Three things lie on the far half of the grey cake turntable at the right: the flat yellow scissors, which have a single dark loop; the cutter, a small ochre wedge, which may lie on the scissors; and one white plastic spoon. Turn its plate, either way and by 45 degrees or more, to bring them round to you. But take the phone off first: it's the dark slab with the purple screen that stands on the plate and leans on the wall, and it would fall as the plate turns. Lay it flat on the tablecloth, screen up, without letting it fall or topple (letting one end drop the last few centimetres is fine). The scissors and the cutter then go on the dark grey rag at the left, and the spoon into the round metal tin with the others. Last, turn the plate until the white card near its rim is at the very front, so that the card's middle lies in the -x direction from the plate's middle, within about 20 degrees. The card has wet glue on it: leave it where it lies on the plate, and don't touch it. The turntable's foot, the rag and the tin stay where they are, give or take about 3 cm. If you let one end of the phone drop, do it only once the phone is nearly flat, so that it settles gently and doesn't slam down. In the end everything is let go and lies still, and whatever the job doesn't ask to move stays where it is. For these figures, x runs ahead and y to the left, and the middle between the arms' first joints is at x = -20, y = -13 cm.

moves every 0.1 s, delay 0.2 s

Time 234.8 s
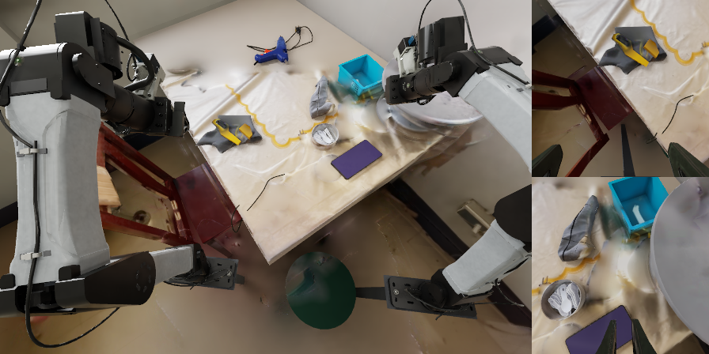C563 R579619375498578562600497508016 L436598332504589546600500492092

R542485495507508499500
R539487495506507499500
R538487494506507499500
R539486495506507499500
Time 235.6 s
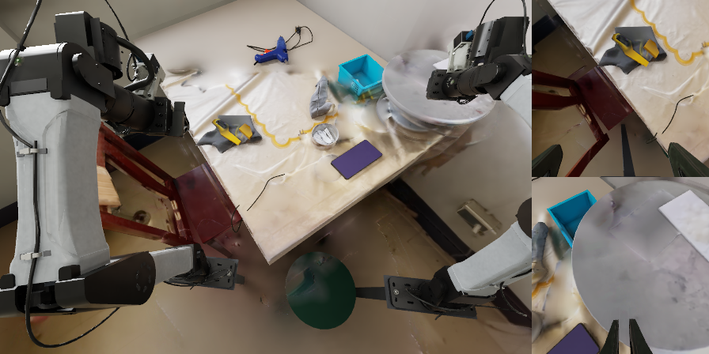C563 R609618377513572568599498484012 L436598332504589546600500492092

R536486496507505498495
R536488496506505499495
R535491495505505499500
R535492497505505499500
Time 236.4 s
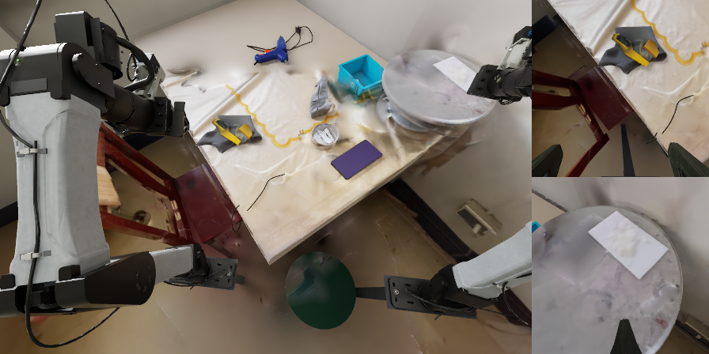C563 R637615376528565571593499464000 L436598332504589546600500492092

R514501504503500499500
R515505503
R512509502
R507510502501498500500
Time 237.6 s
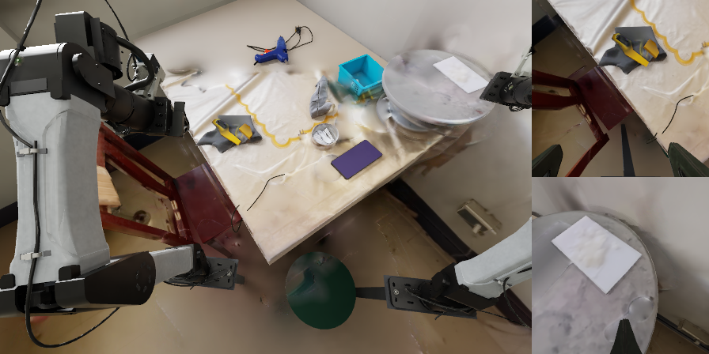C563 R650621377532562572591500459000 L436598332504589546600500492092

R496505500
R496505500
R497505500
R497503500
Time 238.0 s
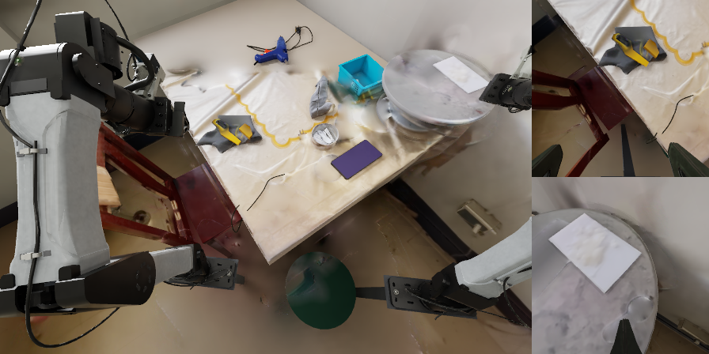C563 R651622377532562571591500459000 L436598332504589546600500492092

R498501500
hold
hold
hold
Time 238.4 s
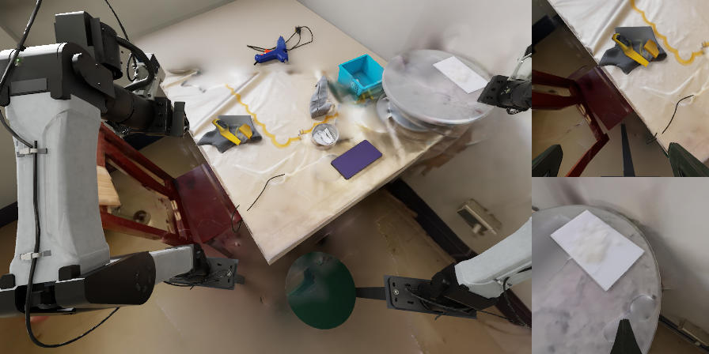C563 R650623377530563572592500461000 L436598332504589546600500492092

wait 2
R501511501498501501500
R501523503496501502500
R501530503495500502500
R501533502494501503500
R501528502494501502500
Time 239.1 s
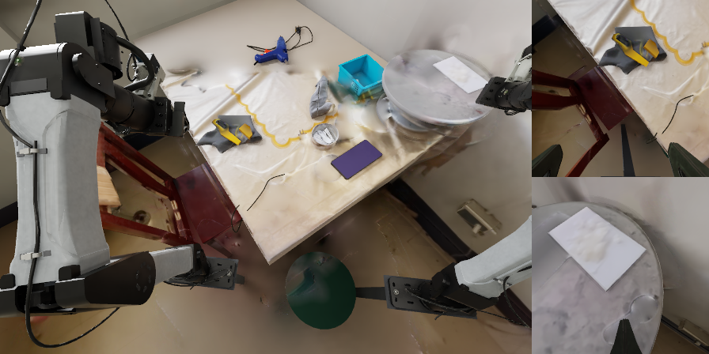C563 R650626377530564571592500461000 L436598332504589546600500492092

R501522502495501502500
R500520501496500502500
R498523500495500502500
R490523495495499502500
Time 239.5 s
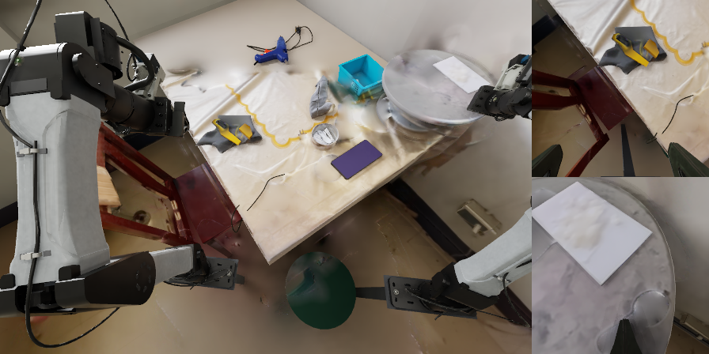C563 R650633378528568568592500461000 L436598332504589546600500492092

R482523490495498502500
R470523483494496502500
R460523478492494503500
R453523481492493503500
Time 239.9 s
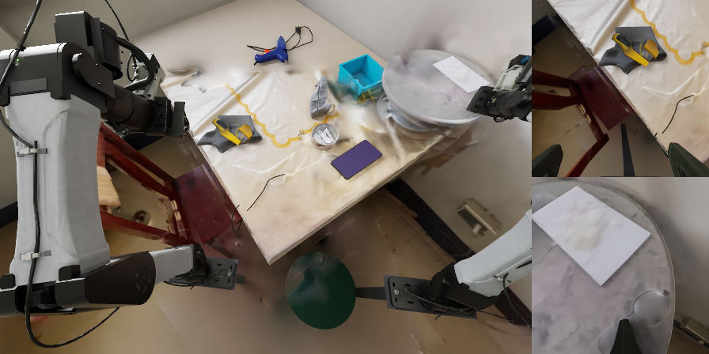C563 R650633378529566570592500462000 L436598332504589546600500492092

R451523486492492502500
R449523492493491502500
R448523495493490502500
R449523500493489502500
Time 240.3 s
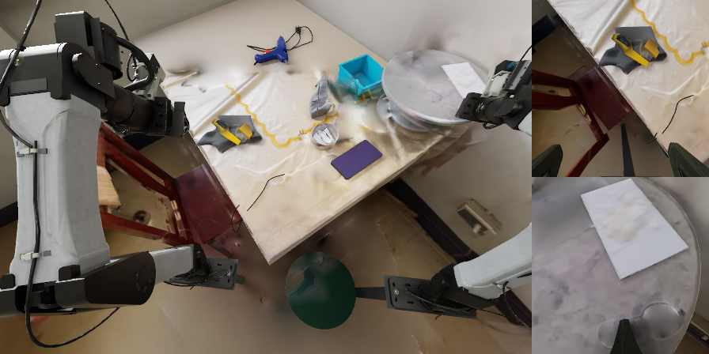C563 R638633373524566571595500468000 L436598332504589546600500492092

R450523502493489502500
R452522506493490502500
R453522509493490502500
R456522515493490502500
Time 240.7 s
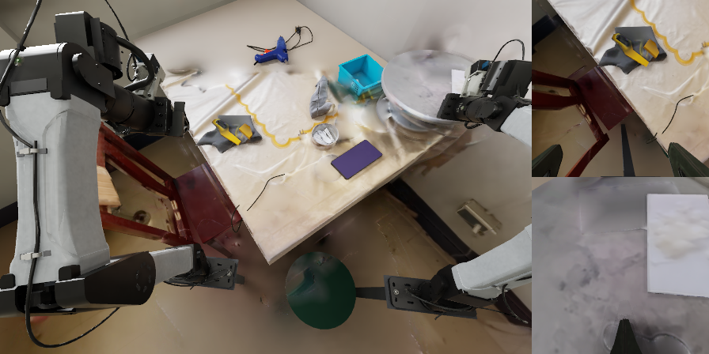C563 R624633375517566573598499478000 L436598332504589546600500492092

R459522520493491501500
R463521524493492501500
R467520526493493501500
R472520529493494501500
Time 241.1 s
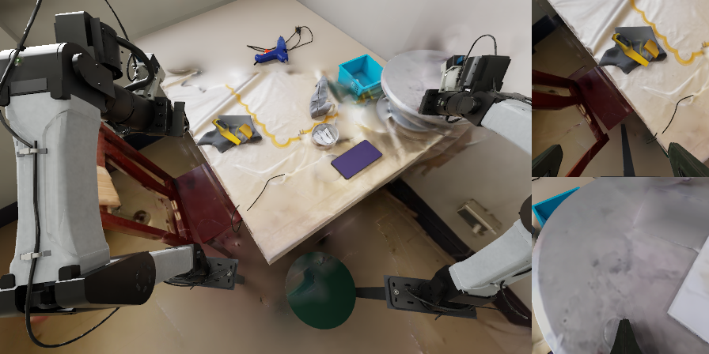C563 R611633382509566575599500488000 L436598332504589546600500492092

R475520531494495501500
R479521533494496500500
R482520534494497500500
R487521528494498500500
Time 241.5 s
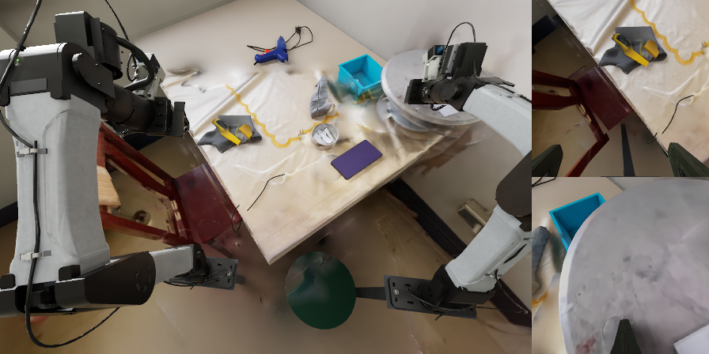C563 R604633393504567575600500494000 L436598332504589546600500492092

R490521521494498500500
R492517510494499500500
R493514503495499500500
R493510498496499500500
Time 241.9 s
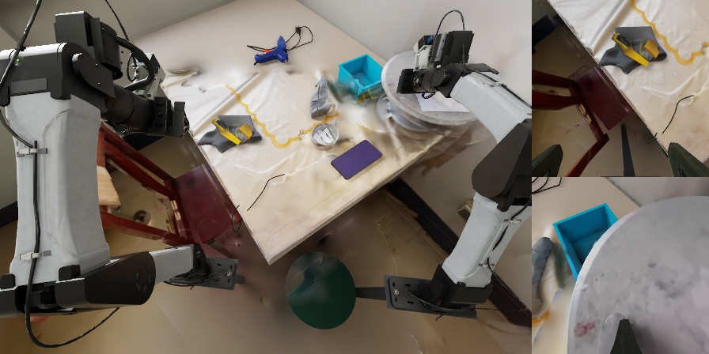C563 R601633403503567575600500496000 L436598332504589546600500492092

R493504498497499500500
R493491496500499500514
R493477494502499500507
R492459488504499500533
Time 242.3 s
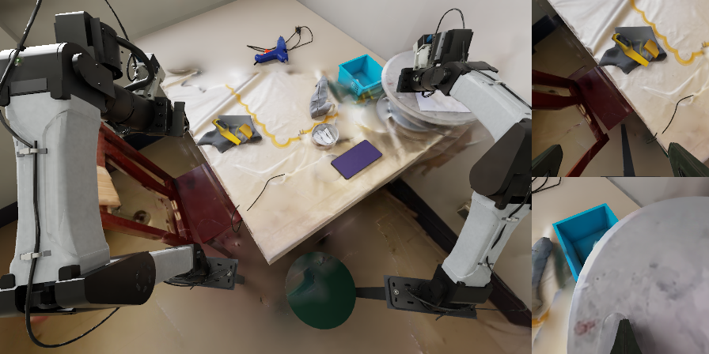C563 R601633403503567574600500496002 L436598332504589546600500492092

R491441482507499499528
R491426474508499499540
R490420467508499499533
R489426460505499500540
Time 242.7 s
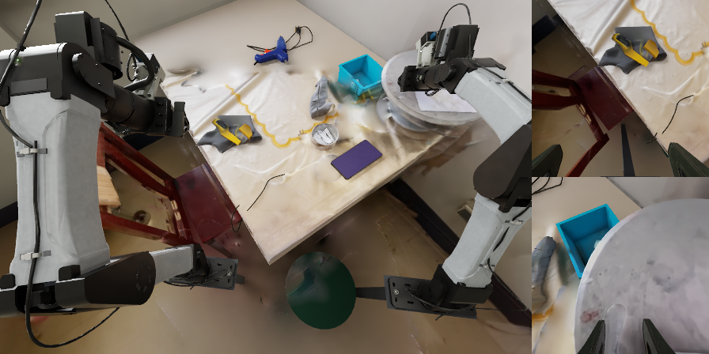C563 R601628400503567574600500496043 L436598332504589546600500492092

R488435456502498500527
R488447459500498500512
R489450465
R489454476504498500500
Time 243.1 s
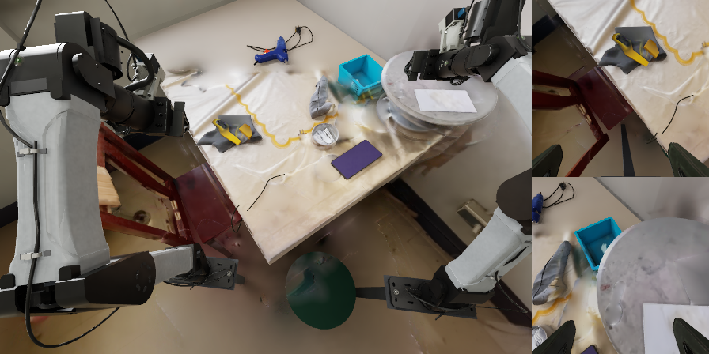C563 R600610387502567574600500497091 L436598332504589546600500492092

R490456482505498500500
R491462489506499499500
R491468492506499499500
R492472494506499500500
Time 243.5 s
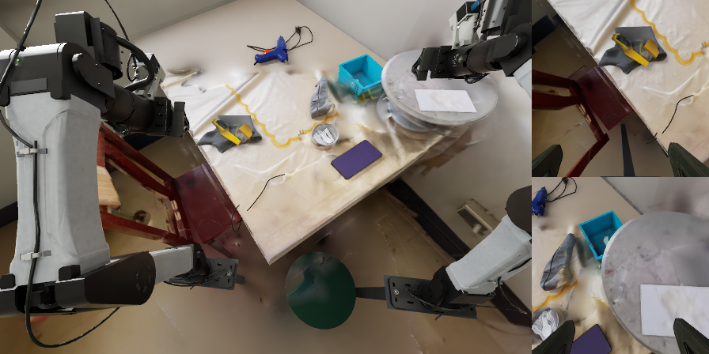C563 R599604380502569572600500497091 L436598332504589546600500492092

R493473494505499500500
R494473494505499500500
R494472494506499500500
R495476496505499500500
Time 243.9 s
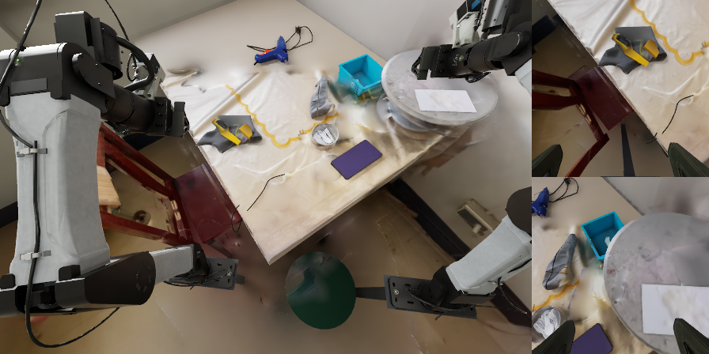C563 R598603380502569572600500498091 L436598332504589546600500492092

R497484497503500500500
R499494499
R500503500
R500504500
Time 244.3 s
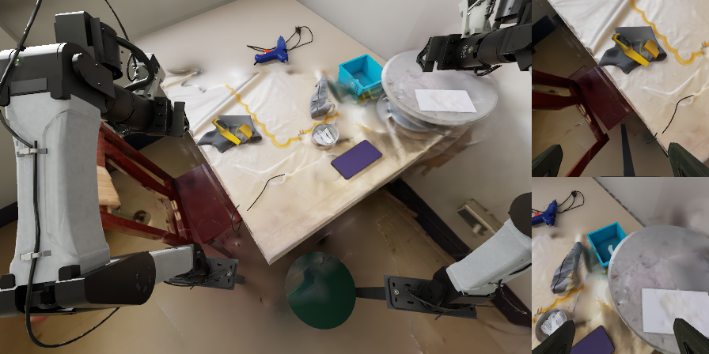C563 R597595379501565576600500499091 L436598332504589546600500492092

R500504501
R500504501
R500503501
R500503501
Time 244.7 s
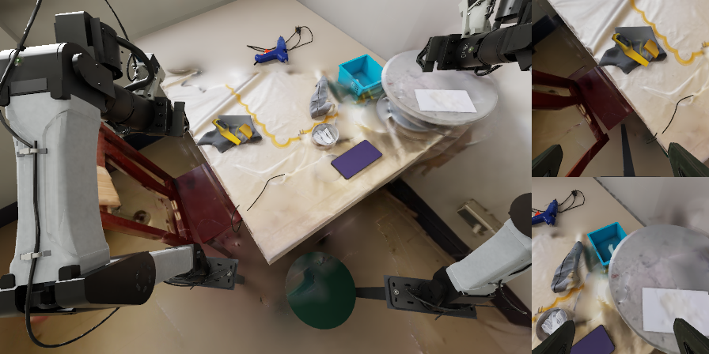C563 R597595378501566576600500499091 L436598332504589546600500492092

R500503501
R500503501
R500503501
R500503501
R500503501
R500503501
R500503501
R500503501
R500503501
R500503501
R500502501
R500502501
R500502501
hold
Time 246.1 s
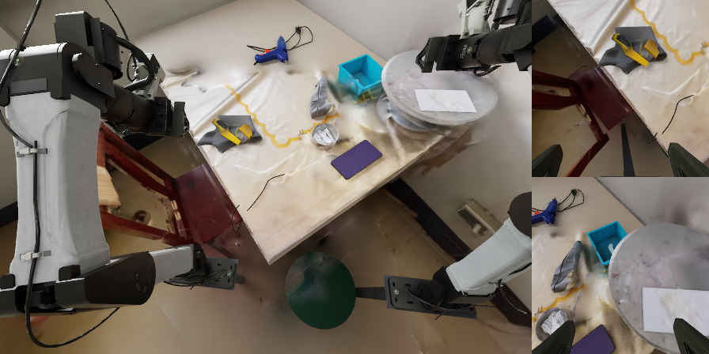C563 R597596378501566575600500499091 L436598332504589546600500492092

done
